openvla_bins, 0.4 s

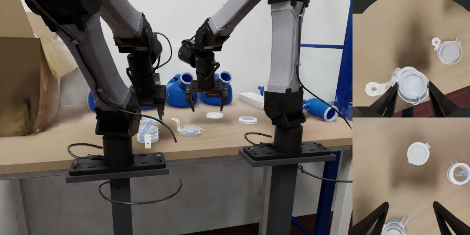R 105 -35 939, 11 78 61, 99 0 -17, 90. L -73 0 796, 10 79 60, 99 0 -17, 61. Camera 276, 0 -96 -26

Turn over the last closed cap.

146 125 160 127 129 128 249 166 124 132 128 128 130 139
